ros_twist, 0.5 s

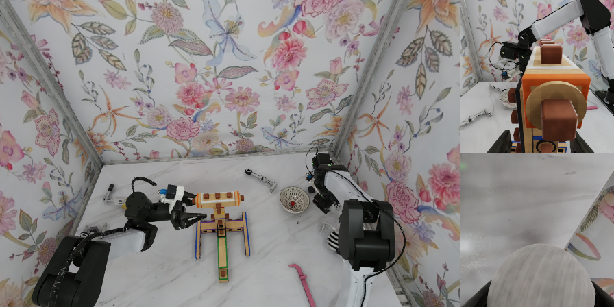R 418 -437 71, 11 -50 -86, 42 -76 49, 80. L 339 47 223, 0 -100 5, -100 0 0, 54. Camera -60 -28 866, 70 -3 -72, -6 -100 -2

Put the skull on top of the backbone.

right_twist: {linear: {x: 0.000, y: -0.001, z: -0.006}, angular: {x: 0.00, y: 0.01, z: -0.01}}
right_gripper: {position: 0.039}
left_twist: {linear: {x: 0.000, y: 0.000, z: 0.000}, angular: {x: 0.00, y: 0.00, z: 0.00}}
left_gripper: {position: 0.053}
